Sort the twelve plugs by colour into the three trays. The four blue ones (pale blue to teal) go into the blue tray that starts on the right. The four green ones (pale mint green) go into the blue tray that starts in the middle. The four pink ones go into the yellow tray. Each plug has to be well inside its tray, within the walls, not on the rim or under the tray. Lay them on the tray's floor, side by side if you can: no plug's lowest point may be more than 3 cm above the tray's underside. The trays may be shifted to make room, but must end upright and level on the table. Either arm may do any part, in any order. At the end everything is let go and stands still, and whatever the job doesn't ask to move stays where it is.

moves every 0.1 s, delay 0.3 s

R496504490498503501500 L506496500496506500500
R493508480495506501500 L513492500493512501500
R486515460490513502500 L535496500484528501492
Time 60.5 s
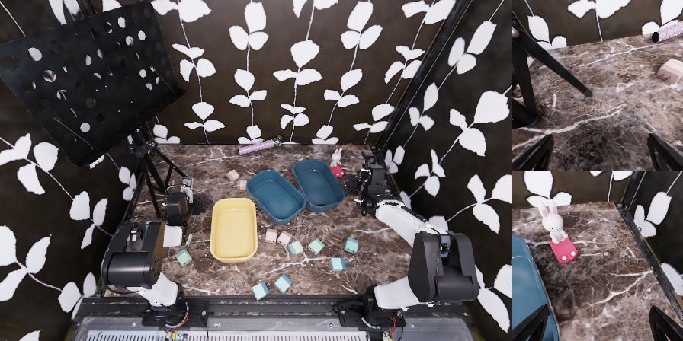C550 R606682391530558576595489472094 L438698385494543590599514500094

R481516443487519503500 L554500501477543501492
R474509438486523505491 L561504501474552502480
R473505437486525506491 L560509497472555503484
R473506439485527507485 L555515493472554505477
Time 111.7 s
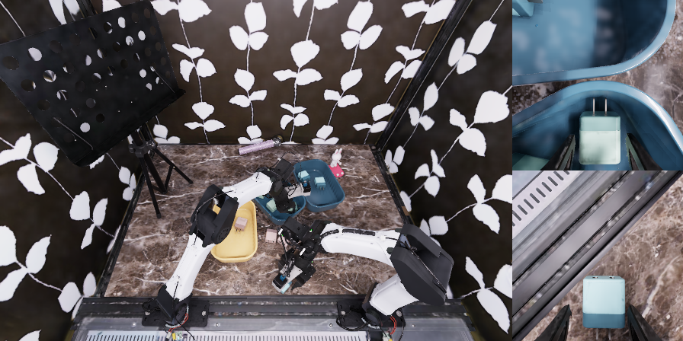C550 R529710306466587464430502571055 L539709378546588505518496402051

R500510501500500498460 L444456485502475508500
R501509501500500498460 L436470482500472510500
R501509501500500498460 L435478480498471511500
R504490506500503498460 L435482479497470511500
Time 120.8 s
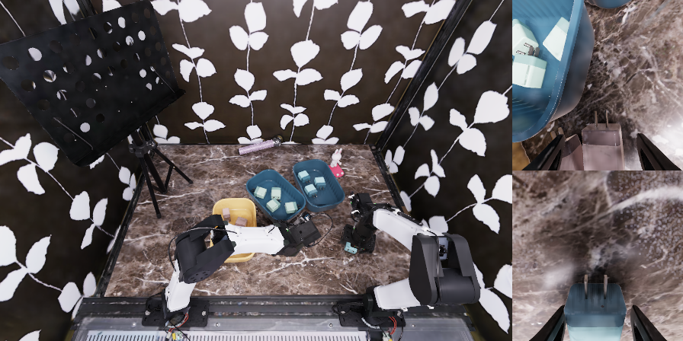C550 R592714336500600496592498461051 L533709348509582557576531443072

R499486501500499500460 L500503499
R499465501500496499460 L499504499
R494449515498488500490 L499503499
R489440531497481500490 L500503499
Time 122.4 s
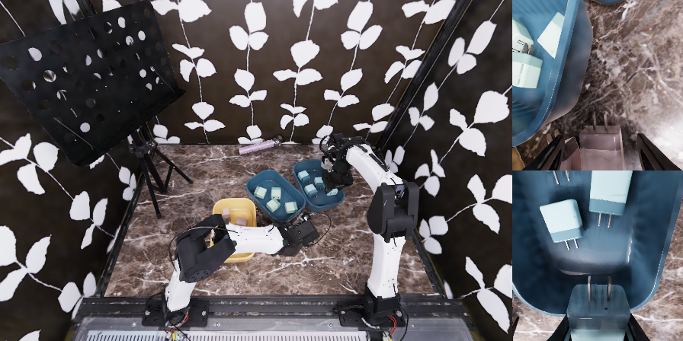C550 R577694386500600499598500522041 L533711348510583555577529443072

R498529507501500499490
R500521507501501500490
R500515505
R500512505
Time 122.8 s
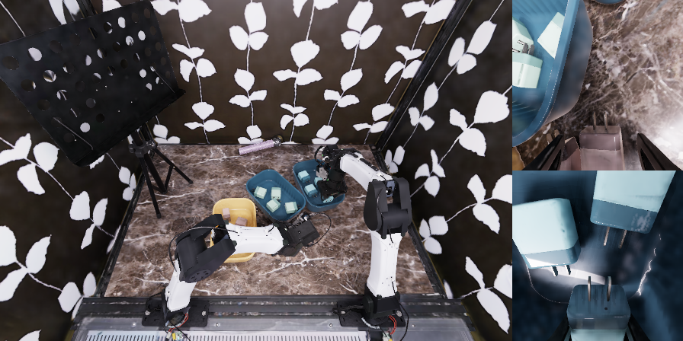C550 R577708386500600497597500526041 L533711348510583555577529443072

R498511504
R498510504
R498510503
R498510503
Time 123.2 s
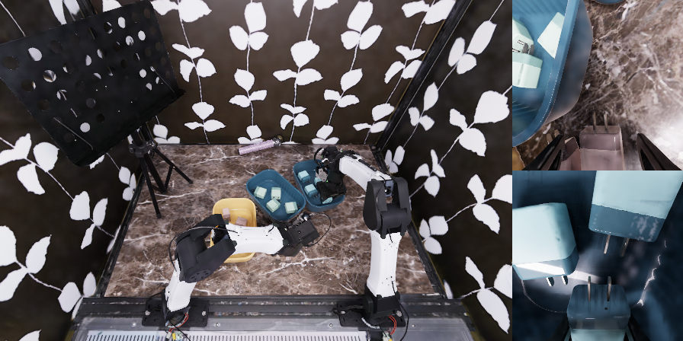C550 R577710387500600498597500526041 L533711348510583555577529443072

R499509503
R500506502
R500502502
hold
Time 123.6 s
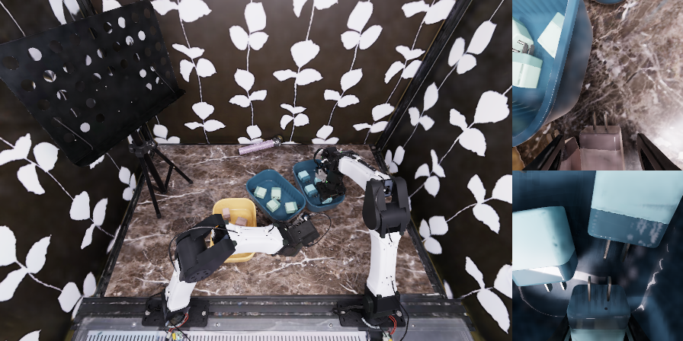C550 R577711387500600498597500526041 L533711348510583555577529443072

hold
hold
hold
R500498500500501499514 L499501500501500501460
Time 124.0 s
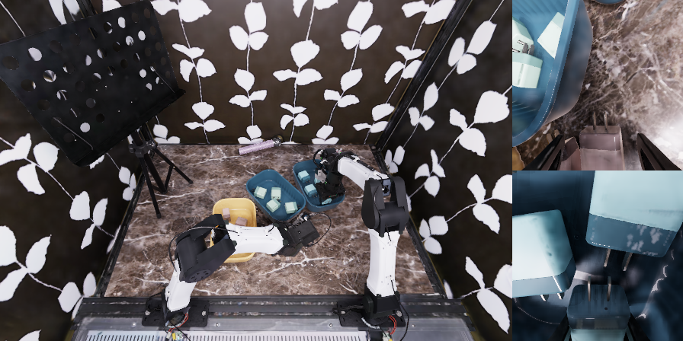C550 R577712387500600498597500526041 L533711348510583555577529443072

R500497499500501499509 L499503499501500501460
R500486497499500499508 L499503499501500501460
R501474495 L499503500501500501460
R502455486498500500500 L498486494500498502460
R504441477498500499500 L497468488500497503460
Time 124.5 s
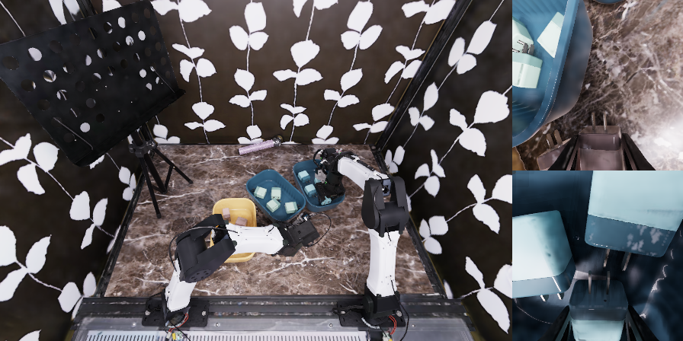C550 R577712387500600498597500525051 L533711348510583555577529443043

R505435466 L490446481499496505490
R506433461 L484427474498496506490
R505446469502500500500 L463427479497496504490
R504463477502500500500 L443434488496497503490
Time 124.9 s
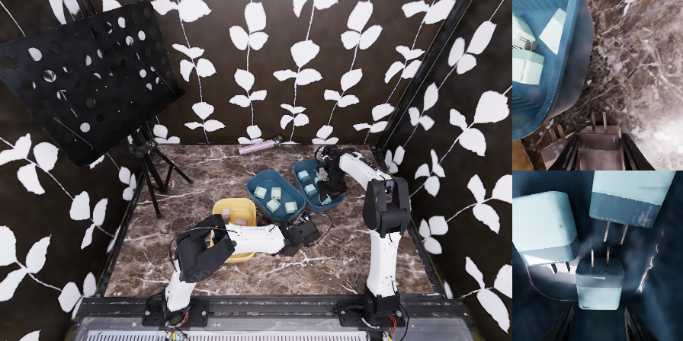C550 R577705384501600494597501525050 L532709346507584554576531443043

R503483484 L422456497495497504490
R502493489 L411475503494496505490
R502494491 L412492509495497504490
R501493493 L421498513497498500490
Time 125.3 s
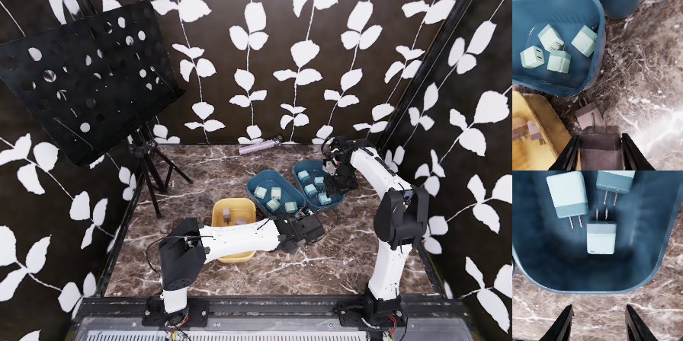C550 R578689378500600499597500525050 L525688341505585553577530443043

R501493493 L432512515499499498490
R501493494 L442523518501498496490
R501493494 L462540512500499497490
R501493496 L479550508499499498490
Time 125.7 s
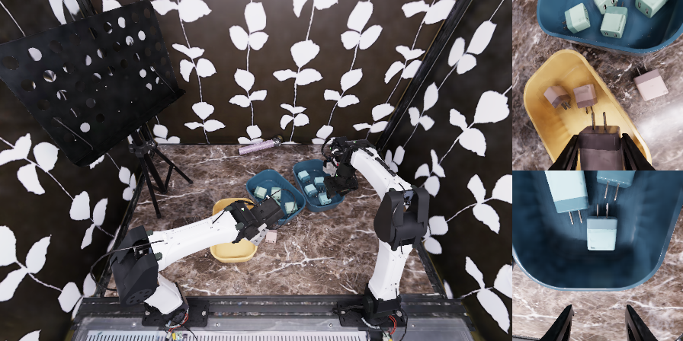C550 R579689377500600498597500525050 L495686345496587548580532449043

R501495498 L496542504500501497490
L503533503500501497490
L504519503501500497490
L503511503502500498490
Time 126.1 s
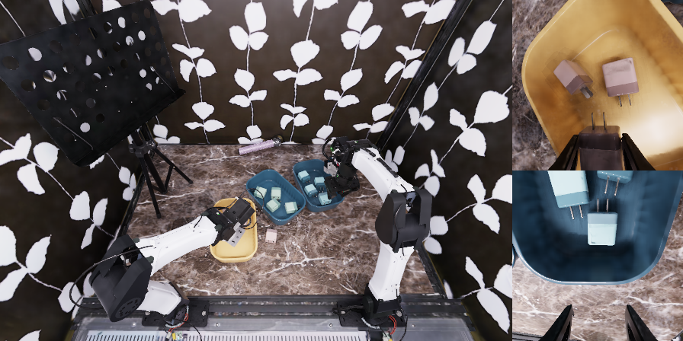C550 R579687376500600498597500525050 L478701347491589544582532453043

L502505501
L502502501
hold
hold
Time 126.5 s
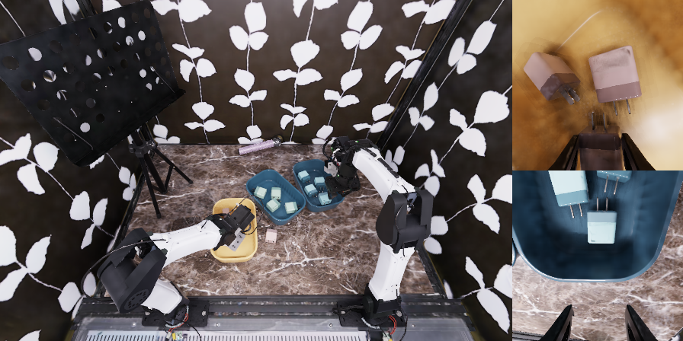C550 R579687375500600498597500525050 L478709347491590543582532452043

hold
hold
hold
hold
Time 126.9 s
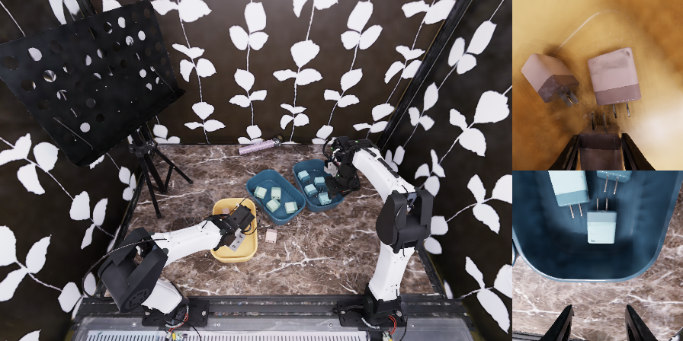C550 R579687375500600498597500525050 L478709348491589544582532452043

hold
hold
hold
L500497500500500499514
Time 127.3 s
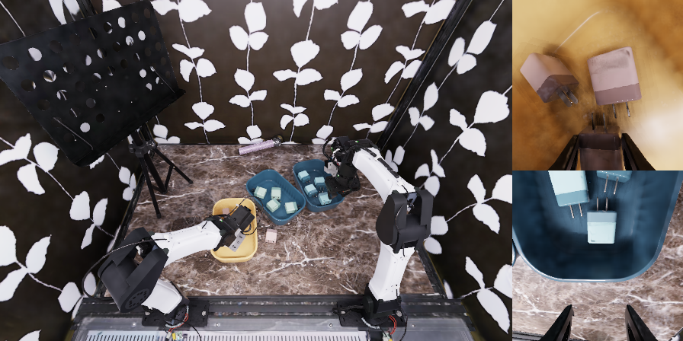C550 R579687375500600498597500525050 L478710347491589544582532452043

L499497499500500499512
L497483495497498499512
L495471491494496500500
L501456484485490500500
L508447478478484500500
L529455478474479498500
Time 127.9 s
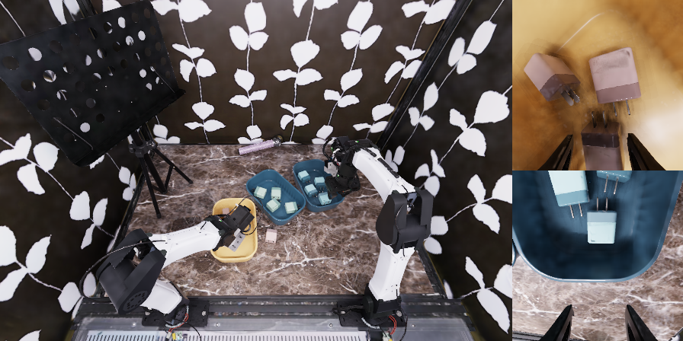C550 R579687375501600498597500525050 L478708347491590544582531452054

L543472477470477497500
L561494477468475495500
L571503480468473493500
L570512486474476492500
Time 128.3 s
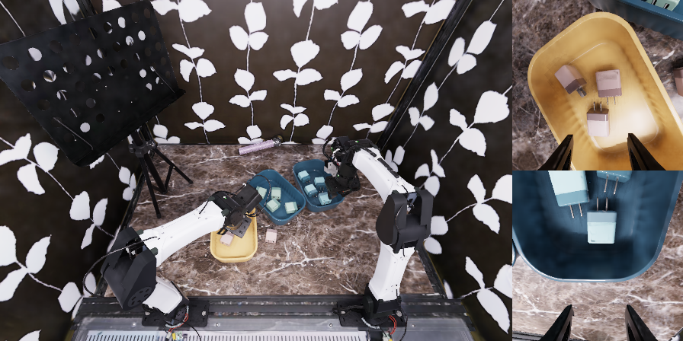C550 R579687375501600498597500525050 L486689348493594532589520460054

L566517491480480492500
L538526492487487497500
L517532495492493500500
L502525495495496502500
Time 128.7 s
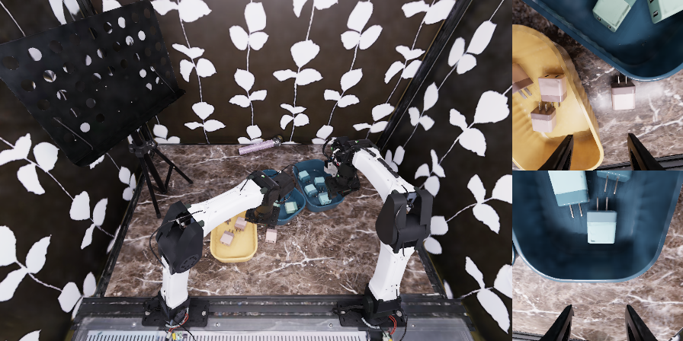C550 R579687375501600498597500525050 L511690348499600508597503475054

L500517497496497502500
L501510498496497501500
L500509497496498501500
L500508496496498502500
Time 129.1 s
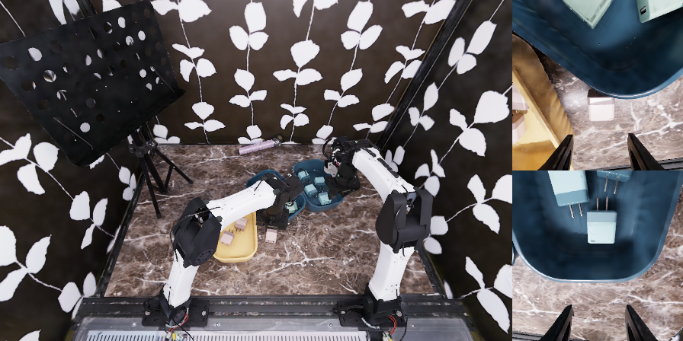C550 R579687375501600498597500525050 L517696348501600502598500481054

L499508496496498502500
L499507496497499502500
L498504497
L498500498
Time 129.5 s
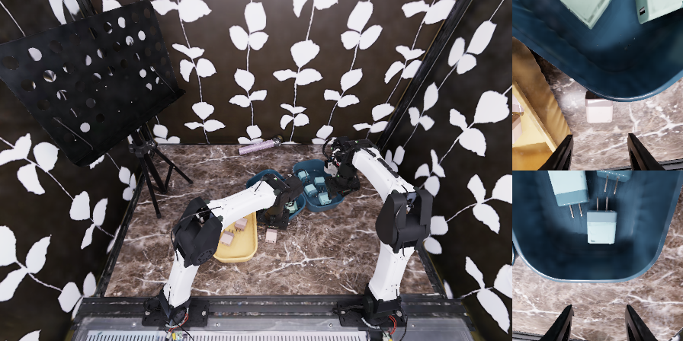C550 R579687375501600498597500525050 L518697348501600501598499482054

L498499499
L498499499
hold
hold
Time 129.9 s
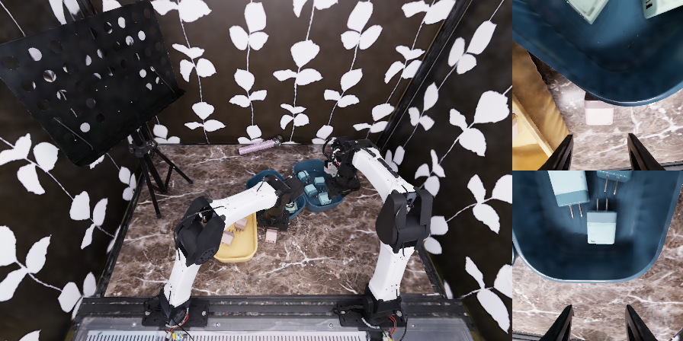C550 R579687376501600498597500525050 L518699347500600499599500483054

hold
hold
L502509504501499499500
L503518508
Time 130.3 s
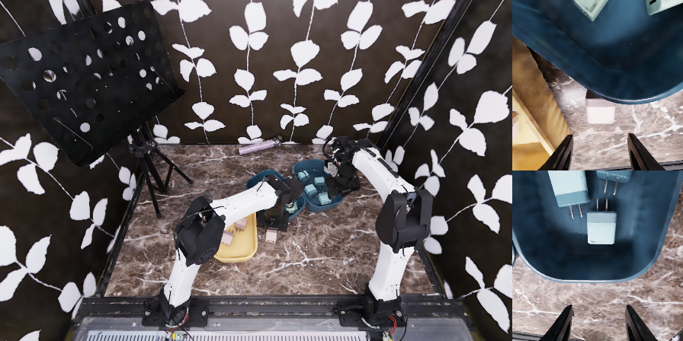C550 R579687376501600498597500525050 L518699347499600499599500483054

L505530508502499498500
L505539508
L502536504501499499500
L501529502500500500500
L501517502
L501510503
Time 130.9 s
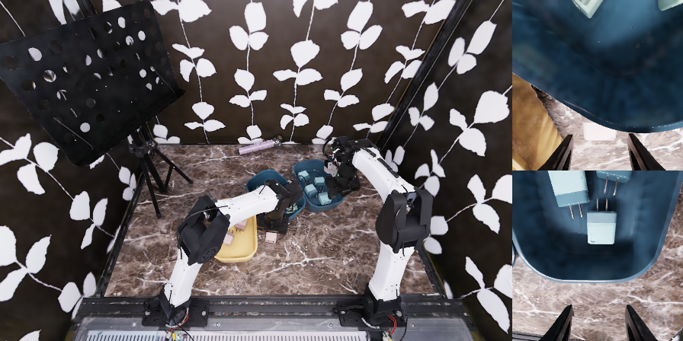C550 R579687376501600498597500525050 L518707347499600498599501483054

L501506502
L500505501
L499505501
L499505501
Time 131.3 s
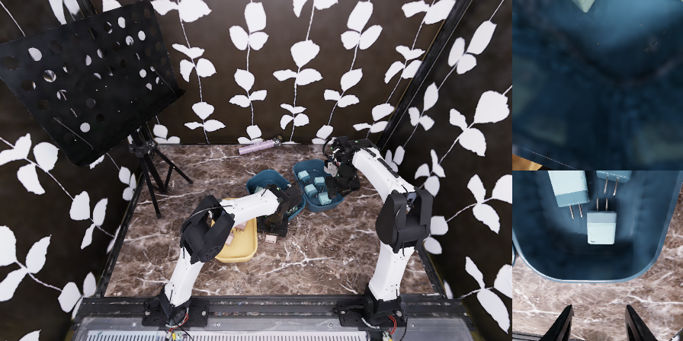C550 R579687376501600498597500525050 L518711347499600498599501483054

L499505500
L499504500
L499502501
hold
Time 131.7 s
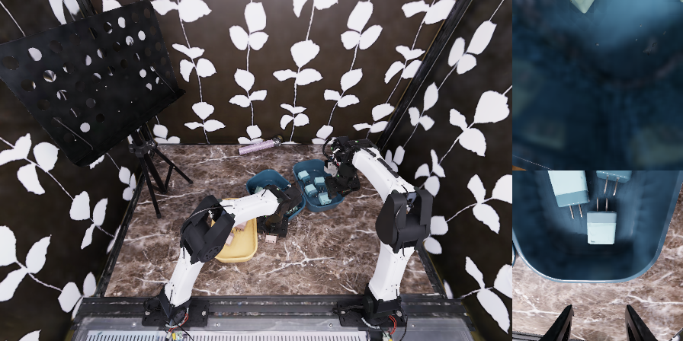C550 R579687376501600498597500525050 L518712347499600499599500483054

hold
hold
hold
hold
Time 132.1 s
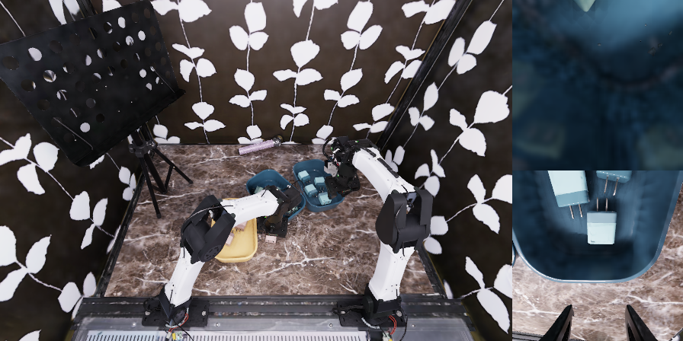C550 R579687376501600498597500525050 L518712348499600499599500483054

L500499499500500500460
L500498499500500500460
L500497499500500500460
L499496499500500500460
L494481498499500501460
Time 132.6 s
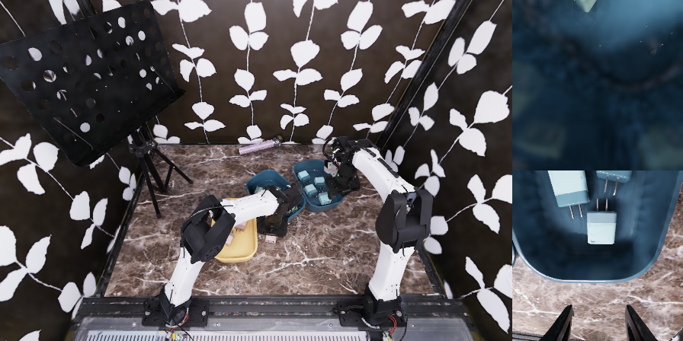C550 R579687376501600498597500525050 L518712348499600499599500484041

L489466497
L479440493498500502490
L472417490499500502490
L463411486501500499490
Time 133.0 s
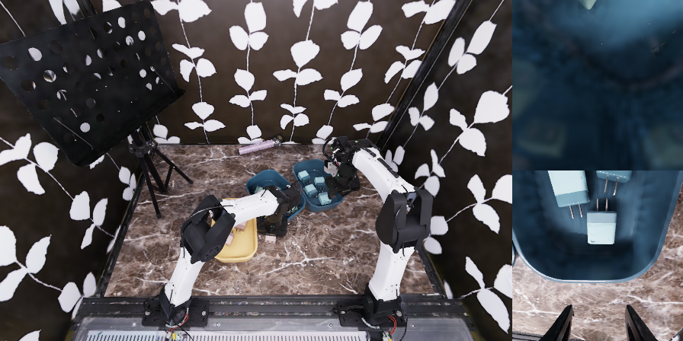C550 R579687376501600498597500525050 L517712347498600497599501484041

L455417481503500497490
L449449478504500496490
L449477478506500495490
L458516480505500496490
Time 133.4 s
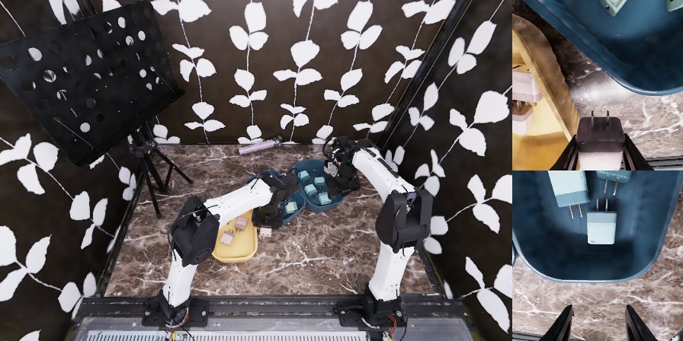C550 R579687376501600498597500525050 L513696347497600497599502485041

L472539488507499494490
L486552496505499495490
L496555502504499496490
L504540507505499496490
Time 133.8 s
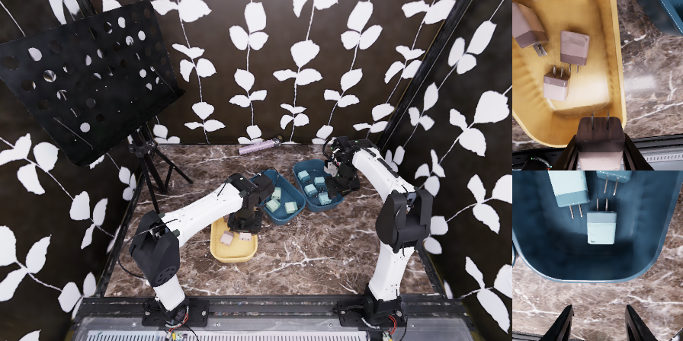C550 R579687376501600498597500525050 L494689337500600499599500487041

L506530506504500497490
L505519504503500498490
L503512501502500499490
L502505501
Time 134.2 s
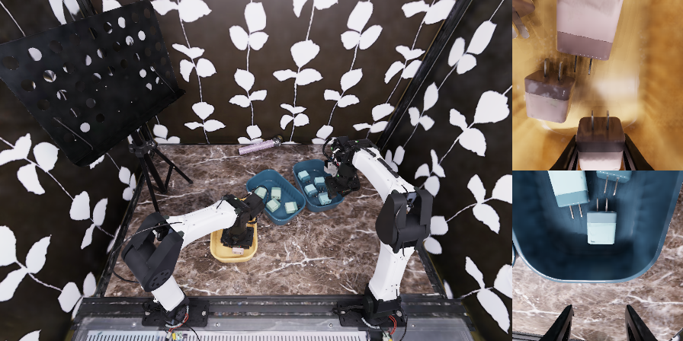C550 R579687376501600498597500525050 L488706334498600497599501489041

L502501501
L502499501
hold
hold
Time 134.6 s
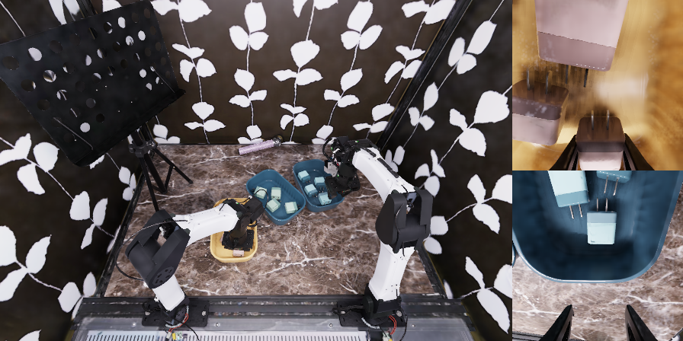C550 R579687376501600498597500525050 L489711334499600498599501489041

L500498500501500499514
L500497500501500500510
L496481496499500501509
L493464492
L480440479498500502500
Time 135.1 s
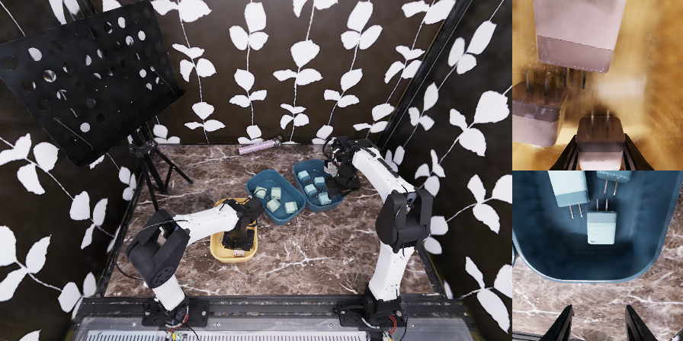C550 R579687376501600498597500525050 L489711334499600498599500489046

L470422468498500502500
L472432470500500501500
L478450477501500500500
L485476485
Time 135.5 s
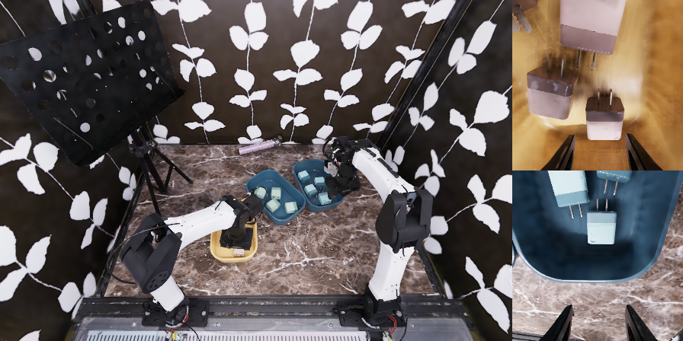C550 R579687376501600498597500525050 L487702332499600498599501489051

L491489491
L496492495
L498492498
L499492499
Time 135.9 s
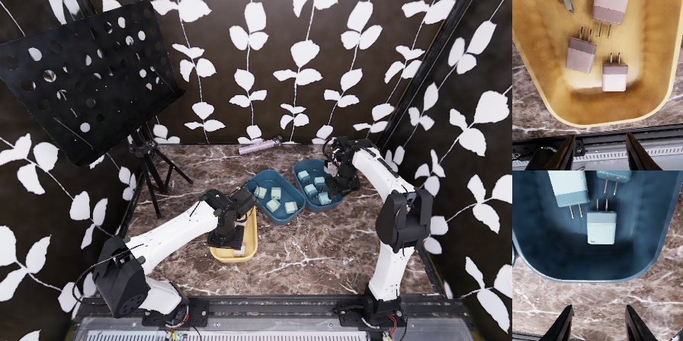C550 R579687376501600498597500525050 L481688326500600499599500489051

L500492499
L500492500
L500494501
L499497501
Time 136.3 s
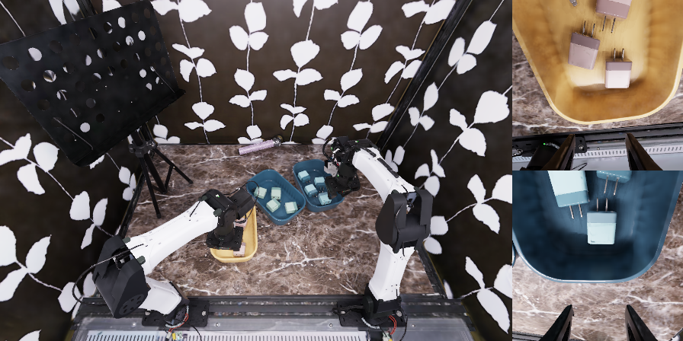C550 R579687376501600498597500525050 L480688325499600497599501489051

hold
hold
hold
hold
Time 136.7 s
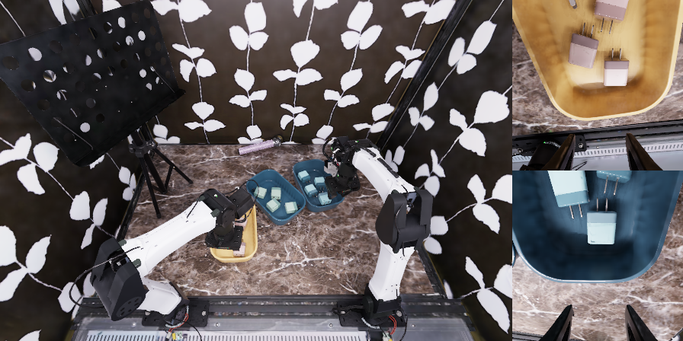C550 R579687376501600498597500525050 L480686325500600499599500489051

hold
hold
hold
hold
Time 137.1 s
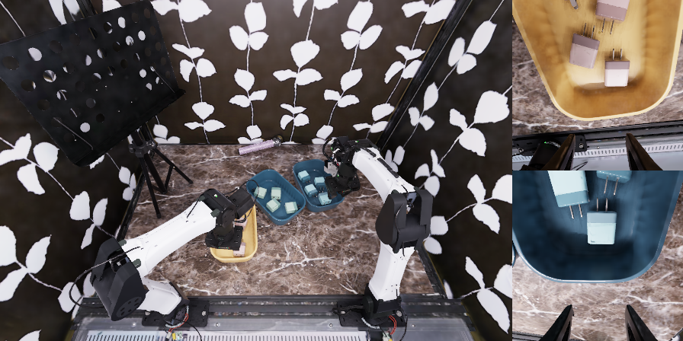C550 R579687376501600498597500525050 L480686325499600499599500489051

hold
hold
hold
hold
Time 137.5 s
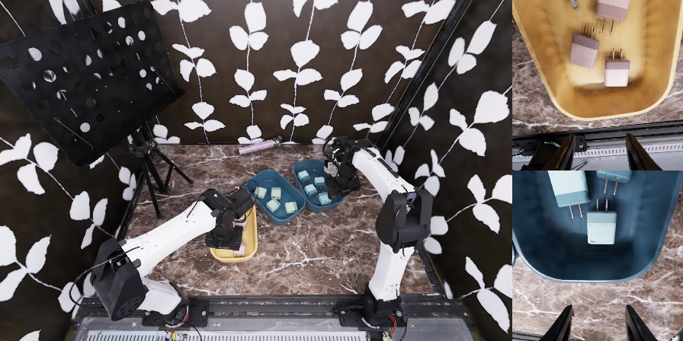C550 R579687376501600498597500525050 L480686325499600499599500489051

hold
hold
